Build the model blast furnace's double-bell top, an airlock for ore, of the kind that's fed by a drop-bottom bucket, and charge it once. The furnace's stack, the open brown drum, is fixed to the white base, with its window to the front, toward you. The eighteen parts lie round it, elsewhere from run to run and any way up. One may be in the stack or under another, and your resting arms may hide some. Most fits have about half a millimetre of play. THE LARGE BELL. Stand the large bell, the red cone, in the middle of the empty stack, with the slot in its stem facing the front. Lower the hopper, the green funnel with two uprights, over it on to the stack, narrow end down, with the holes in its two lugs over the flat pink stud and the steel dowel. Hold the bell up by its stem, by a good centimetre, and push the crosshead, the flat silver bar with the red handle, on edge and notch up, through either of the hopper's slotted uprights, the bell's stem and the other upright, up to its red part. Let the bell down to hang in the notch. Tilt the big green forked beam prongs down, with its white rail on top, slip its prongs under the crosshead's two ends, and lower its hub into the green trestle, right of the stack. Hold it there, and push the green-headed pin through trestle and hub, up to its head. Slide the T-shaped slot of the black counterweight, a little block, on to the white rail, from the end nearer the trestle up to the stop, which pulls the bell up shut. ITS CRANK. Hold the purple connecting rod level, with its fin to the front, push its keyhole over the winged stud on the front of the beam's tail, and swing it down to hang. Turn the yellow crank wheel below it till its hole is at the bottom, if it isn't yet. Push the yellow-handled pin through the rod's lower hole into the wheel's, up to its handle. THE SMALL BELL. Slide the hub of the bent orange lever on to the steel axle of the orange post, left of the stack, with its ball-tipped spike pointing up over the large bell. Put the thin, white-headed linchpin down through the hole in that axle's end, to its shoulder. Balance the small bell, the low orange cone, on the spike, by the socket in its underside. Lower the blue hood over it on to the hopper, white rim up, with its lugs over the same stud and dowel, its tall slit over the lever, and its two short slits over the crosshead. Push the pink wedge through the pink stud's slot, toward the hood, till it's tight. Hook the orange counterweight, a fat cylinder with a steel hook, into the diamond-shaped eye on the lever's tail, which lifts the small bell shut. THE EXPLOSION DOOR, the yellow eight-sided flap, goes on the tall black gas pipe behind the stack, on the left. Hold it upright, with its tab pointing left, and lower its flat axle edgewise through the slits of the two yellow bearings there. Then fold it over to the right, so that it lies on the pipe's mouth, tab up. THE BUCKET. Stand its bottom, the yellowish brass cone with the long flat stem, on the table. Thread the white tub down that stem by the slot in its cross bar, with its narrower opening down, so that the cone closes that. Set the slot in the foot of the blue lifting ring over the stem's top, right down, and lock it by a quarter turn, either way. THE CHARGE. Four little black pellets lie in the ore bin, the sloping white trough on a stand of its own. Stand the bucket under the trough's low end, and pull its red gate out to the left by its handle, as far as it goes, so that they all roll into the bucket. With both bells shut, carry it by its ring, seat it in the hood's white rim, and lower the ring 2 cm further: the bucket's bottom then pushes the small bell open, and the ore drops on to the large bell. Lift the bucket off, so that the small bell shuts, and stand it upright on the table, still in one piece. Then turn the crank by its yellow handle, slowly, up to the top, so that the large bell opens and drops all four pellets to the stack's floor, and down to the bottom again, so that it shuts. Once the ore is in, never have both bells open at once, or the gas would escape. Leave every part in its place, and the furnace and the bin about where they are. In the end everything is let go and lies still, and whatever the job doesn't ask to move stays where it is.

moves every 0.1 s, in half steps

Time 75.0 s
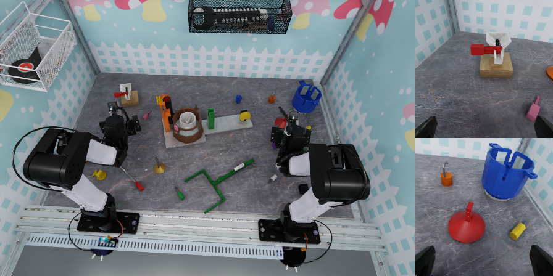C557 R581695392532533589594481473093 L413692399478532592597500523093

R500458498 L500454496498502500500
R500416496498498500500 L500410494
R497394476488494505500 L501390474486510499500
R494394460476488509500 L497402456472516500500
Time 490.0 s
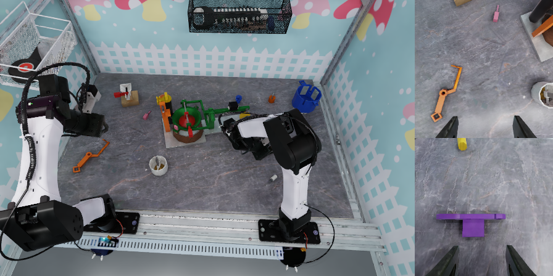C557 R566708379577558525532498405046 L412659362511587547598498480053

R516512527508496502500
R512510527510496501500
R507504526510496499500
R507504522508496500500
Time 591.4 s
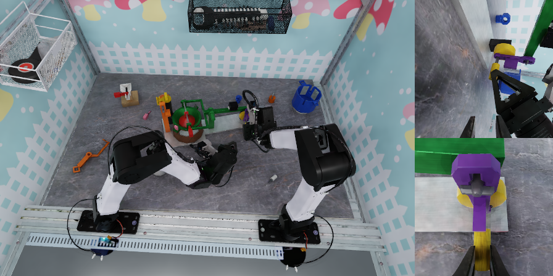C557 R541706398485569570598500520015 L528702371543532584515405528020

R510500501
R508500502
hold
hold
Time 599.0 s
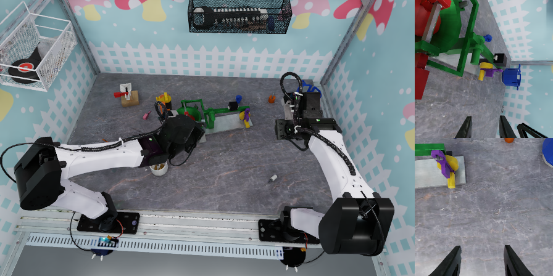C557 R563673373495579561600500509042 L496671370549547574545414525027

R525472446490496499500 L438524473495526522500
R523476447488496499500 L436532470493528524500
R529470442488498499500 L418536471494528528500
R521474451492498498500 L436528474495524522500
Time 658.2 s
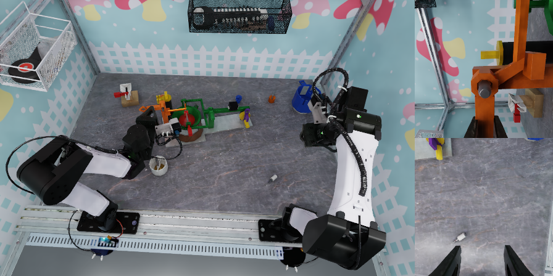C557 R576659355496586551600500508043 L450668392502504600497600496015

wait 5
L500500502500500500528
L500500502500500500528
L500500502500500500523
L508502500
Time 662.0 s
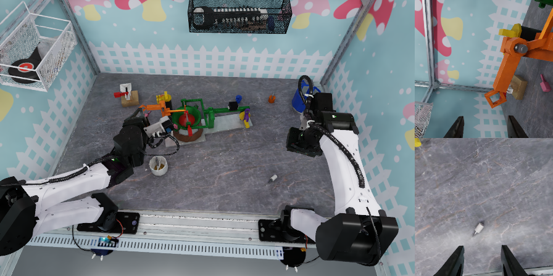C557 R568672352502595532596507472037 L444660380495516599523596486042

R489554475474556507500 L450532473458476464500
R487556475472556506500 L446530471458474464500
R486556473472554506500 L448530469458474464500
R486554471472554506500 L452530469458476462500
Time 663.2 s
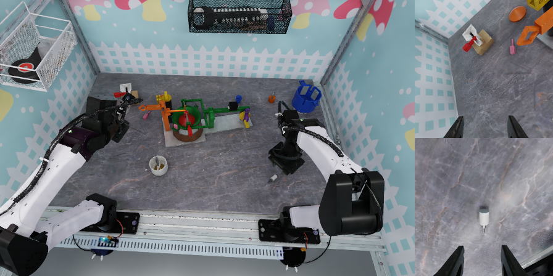C557 R563697347501600501563500422037 L422659372487564576579552469042

R498528498 L476520459461484456500
R500516496 L480518459464486458500
R500512492 L484514459464488458500
R501510488494502498500 L488512461466490460500
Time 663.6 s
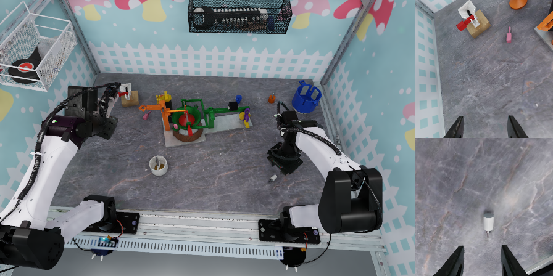C557 R562698349501600503562502422037 L416659369493576565591532473042

R501510486494502496500 L492510462468490462500
R501510484494502496500 L502512468476496471500
R501508484492502496500 L504512470478498473500
R503508484492502496500 L502512472481498475500
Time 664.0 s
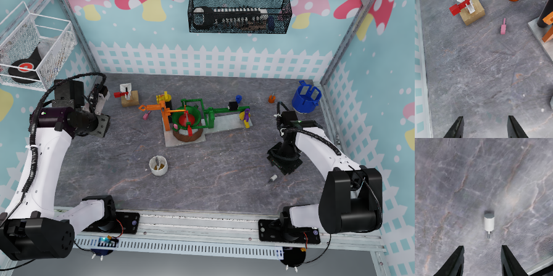C557 R562699349501600503562502422037 L413659366500582557596516476042

R503508484494502496500 L499508476483496479500
R503508484494502496500 L501506478485498481500
R503508484494500496500 L503504478485498481500
R503506486494500496500 L499502478485498483500
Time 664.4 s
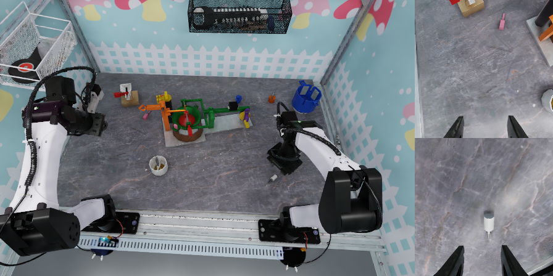C557 R562699349501600503562502421037 L411659365505585553598507480042

R503506486494500496500 L501504480485498485500
R503506486494500496500 L505506480487500487500
R503506486494500496500 L507506482489502489500
R503506486494500496500 L507506482492502492500
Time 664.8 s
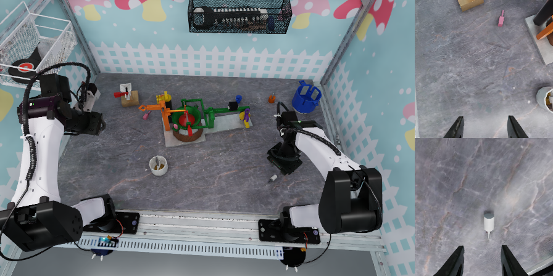C557 R562699349501600503562502421037 L411659364508586550598501482042

R503506486494500496500 L507504486494504494500
R503504488494500496500 L507504486494504494500
R503502490 L507504488496504496500
R504502494 L505504488496502496500
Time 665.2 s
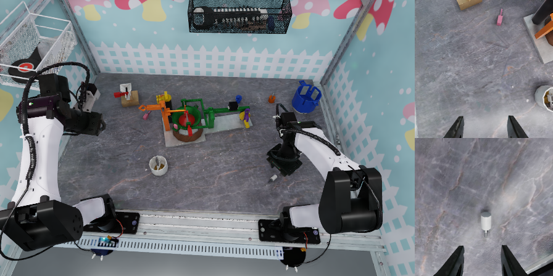C557 R562699347501600501562500422037 L411659364509587549598501481042

R504502496 L505504488496502496500
R504502496 L505504488496502496500
R504502496 L505504488496502496500
R504502496 L505504488496502496500
R504502496 L505504488496502496500
R504502496 L505504490
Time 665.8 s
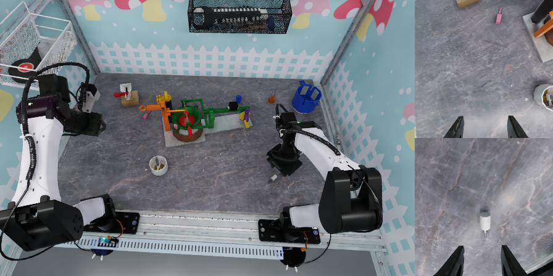C557 R562700347502600501562500422037 L411659363510587548598499481042

R502500496 L506502492
L504502496
hold
hold
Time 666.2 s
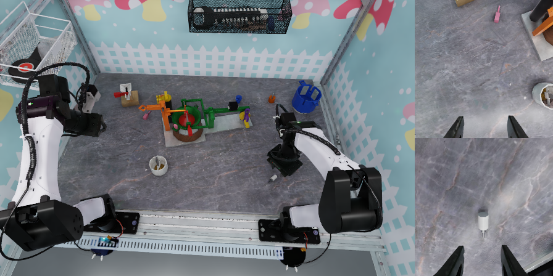C557 R562700347502600500562499421037 L411659362511587548598499481042

hold
R500522500
R500538500
R500546502
R501540510504498502500
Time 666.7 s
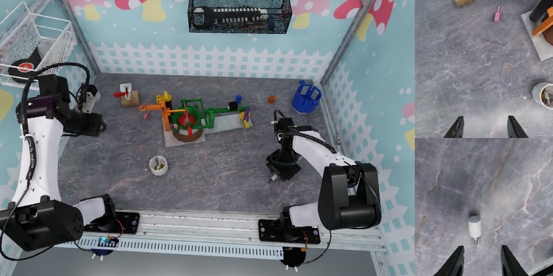C557 R563706344503600496562495422037 L411659362511587548598499481042

R499530520508498502500
R499526520508498504500
R499518518508498502500
R499516516508498502500
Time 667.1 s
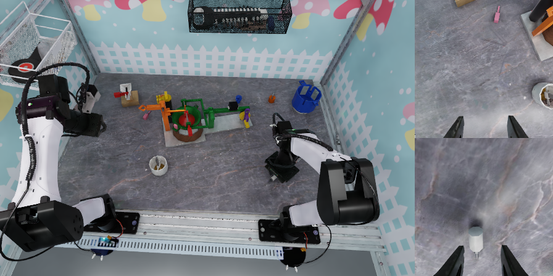C557 R563710345503600497562496422037 L411659362511587548598499481042

R499516514508498502500
R499518512506498502500
R499518512
R499514514
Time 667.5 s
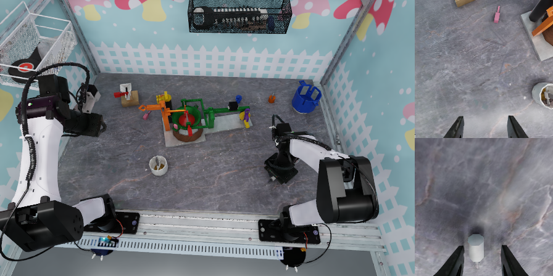C557 R563712345503600497562496422037 L411659362511587548598499481042

R499508514
R499504512
R499502510
R500500508
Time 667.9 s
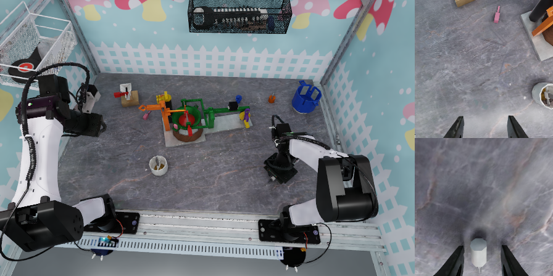C557 R563713346502600498562497421037 L411659362511587548598499481042

R500500508
R500500508
R500500508
R500500508
R500500508
R498500506
R498500504
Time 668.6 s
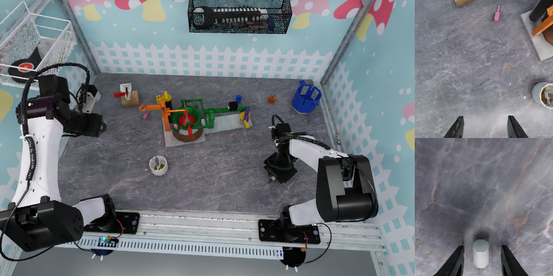C557 R562713346502600499562498422037 L411660362511587548598499481042

hold
hold
hold
R498500500500500502463
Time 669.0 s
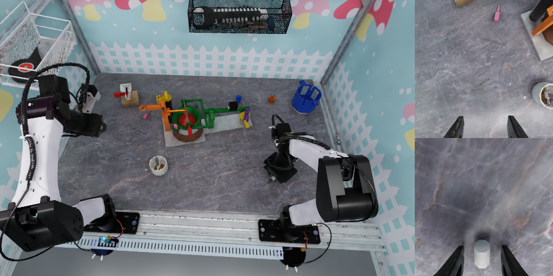C557 R562713347502600500563498422026 L411660362511587548598499481042

R498500500500500502463
R498500500500500502485
R498500500500500502487
R498500500500500502487
R498500500500502502487
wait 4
R500476500
R500454500
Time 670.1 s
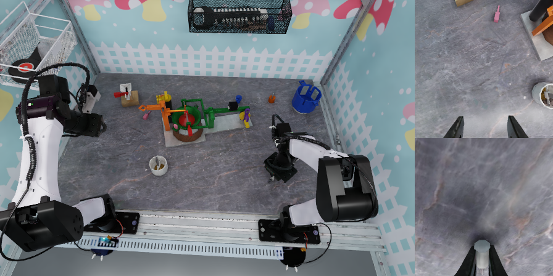C557 R562713346502600499563498422013 L411660362511587548598499481042

R480432509510492499490
R461418524522484501490
R440426533530476500490
R432436536534474500490
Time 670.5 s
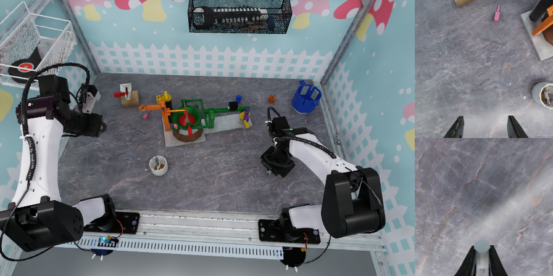C557 R555703349499600509571507429013 L411660362511587548598499481042

R454458529526484499490
R454456537532486498490
R449450549538484500490
R455452547534486500490
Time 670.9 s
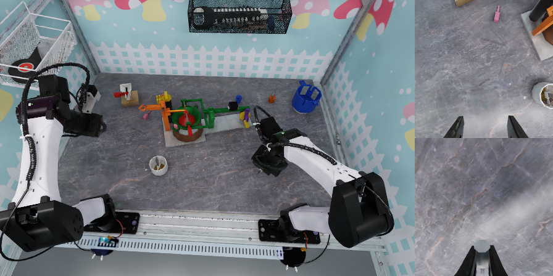C557 R546699350497598518579514440013 L411660362511587548598499481042

R447446555540484502490
R441442559544484501490
R449448551538486502490
R443442557542484504490
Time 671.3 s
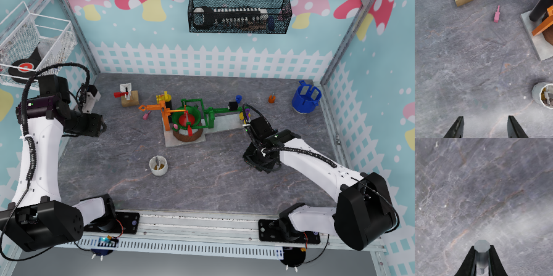C557 R538695353494595530585521451013 L411660362511587548598499481042

R439436562546482505490
R449442553540486504490
R439434558544482505490
R433428562548480505490
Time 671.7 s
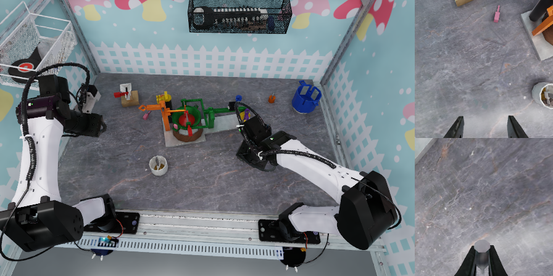C557 R531691357490590542588528462013 L412660362511587548598499481042

R441434555542482506490
R435430558544480505490
R431428562548478505490
R439436554542480504490
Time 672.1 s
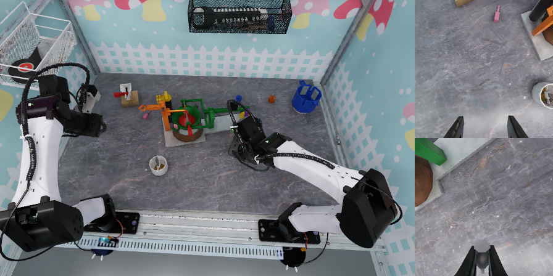C557 R522686361483583553591534477013 L412660362511587548598499481042

R431432556544478505490
R425428560548476505490
R435432552542480506490
R427426554544478507490
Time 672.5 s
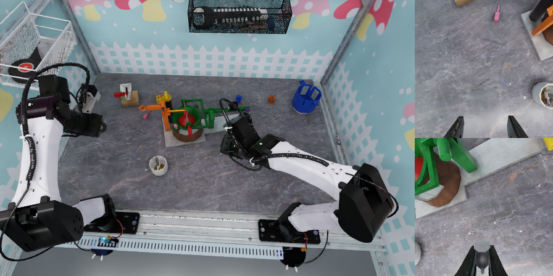C557 R514683365476575561593536493013 L412660362511587548598499481042

R423418558549478509490
R431426550543482510490
R425420552545478509490
R419414555549476511490
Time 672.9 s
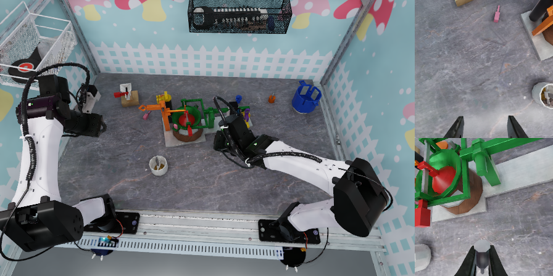C557 R506679369468566568593536508013 L411660362511587548598499481042

R431420548543480510490
R423416546545476511490
R415408549549474513490
R424416542543478514490
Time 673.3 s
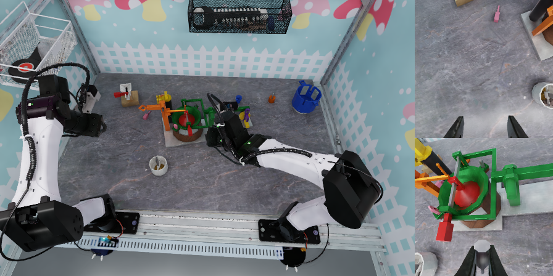C557 R498675374460556573591534523013 L412660362511587548598499481042

R416412541545474513490
R410406541549470515490
R422412537543476514490
R416408535545472515490
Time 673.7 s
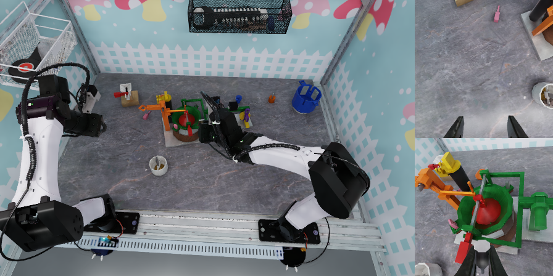C557 R490671378451546575587530538013 L411660362511587548598499481042

R412402535547470515490
R424408530541474516490
R420406531545472515490
R416402533547470515490
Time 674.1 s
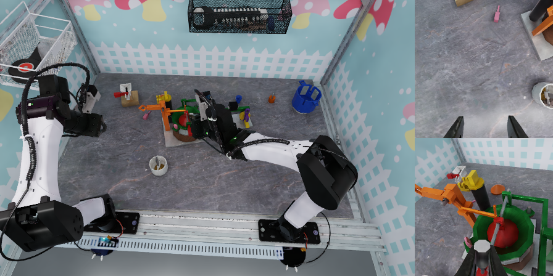C557 R481666381442535574581525552013 L412660362511587548598499481042

R428410530541476516490
R424408530545474515490
R421404529547470515490
R431412526541476514490
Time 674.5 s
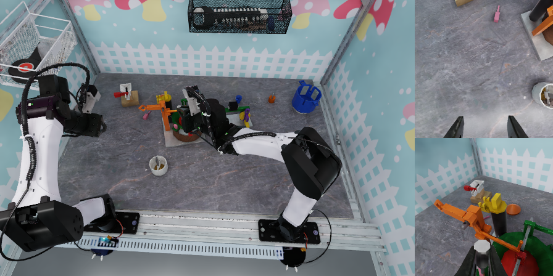C557 R471662385432523569573518566013 L412660362511587548598499481042

R435414526541476514490
R443416523541476514490
R441416527541478514490
R457426518533482514490
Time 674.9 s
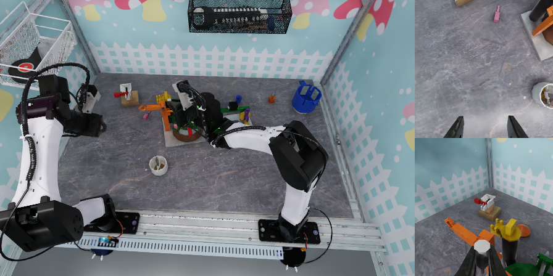C557 R463658388424514564565511575013 L412660362511587548598499481042

R461436514531484512490
R465444512529486512490
R465450516529486512490
R475454511523490513490
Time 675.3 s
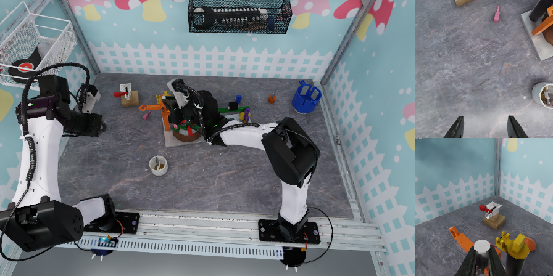C557 R459657389420509559560506580013 L412660362511587548598499481042

R480458509521494513490
R484458507519496513490
R486462507519496513490
R486466507517496511490
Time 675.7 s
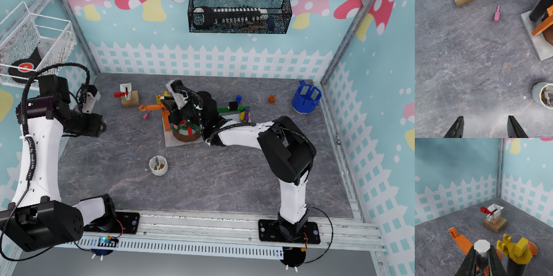C557 R458658389419507558558504581013 L412660362511587548598499481042

R488468507515496511490
R490468507515498511490
R490466507513498511490
R492466506513498511490
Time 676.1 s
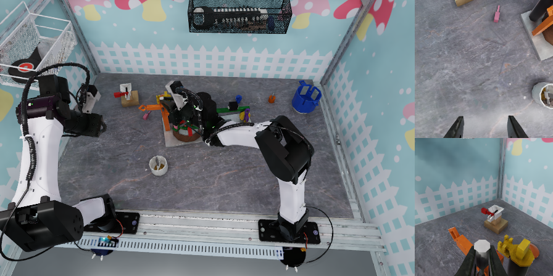C557 R458659389418506557557503582013 L412660362511587548598499481042

R492464504511498509490
R494464504511500509490
R494464506511500509490
R494466506511500509490
R494464506511500509490
R494464506511500509490
R494464506511500509490
R494464506511500509490
R494464506511500509490
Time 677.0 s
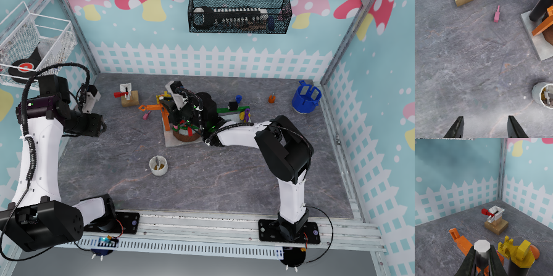C557 R457658389418504557557503582013 L412660362511587548598499481042

R494468506511500509490
R496474504508500508490
R498486502504500504490
R498492500
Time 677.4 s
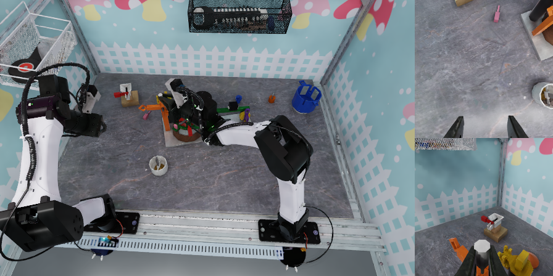C557 R457655390418500557557502582013 L412660362511587548598499481042

R498496500
R498496502
R498496500
R498494502
R498496500
R498496500
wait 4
R498502498
R498506492
R498510492502498500490
R497514488
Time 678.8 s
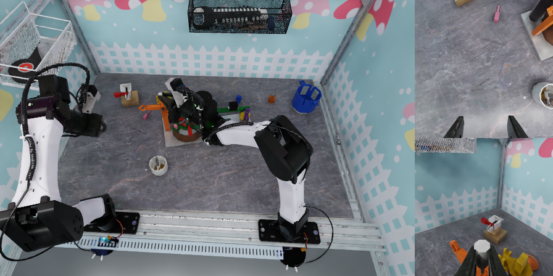C557 R457654390418498557557501582013 L412660362511587548598499481042

R497522486
R497528484
R499530486
R497530486496498496490
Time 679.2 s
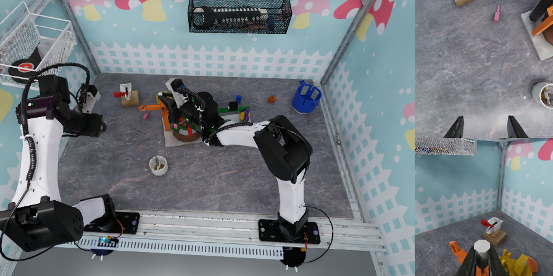C557 R457654390418497557557500582013 L412660362511587548598499481042

R497526488496498496490
R497526488496498496490
R497526488496498496490
R497526488496498496490
R497526488496498496490
R497526488496498496490
R497526488496498496490
